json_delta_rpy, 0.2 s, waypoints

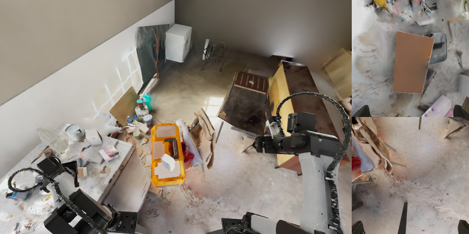R 278 -356 318, 48 -1 -88, 1 -100 1, 93. L 175 556 110, 37 40 -84, 82 28 49, 82. Camera -59 24 865, 66 3 -75, 5 -100 1

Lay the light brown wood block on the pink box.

{"right": {"position": {"x": 0.0, "y": 0.1, "z": 0.0}}, "left": {"position": {"x": 9.6, "y": 19.0, "z": -30.8}, "rotation": {"roll": 4.6, "pitch": -1.7, "yaw": -4.2}}}
